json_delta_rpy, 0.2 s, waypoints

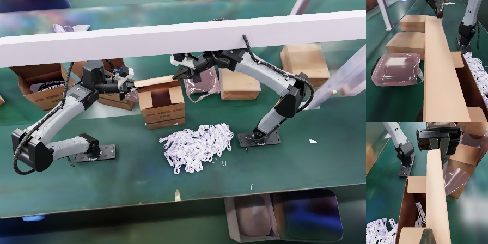R 182 -16 335, -11 86 -49, 99 12 -1, 0. L 192 127 280, 10 -95 -29, -99 -10 -4, 2. Camera -306 -7 1048, 39 -3 -92, -9 -100 -1

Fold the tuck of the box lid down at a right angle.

{"right": {"position": {"x": 0.9, "y": 0.1, "z": -2.3}, "rotation": {"roll": -0.1, "pitch": -0.7, "yaw": -0.6}}, "left": {"position": {"x": -0.1, "y": 0.0, "z": 0.1}, "rotation": {"roll": 0.0, "pitch": 0.1, "yaw": 0.0}, "grip": 0.00}}
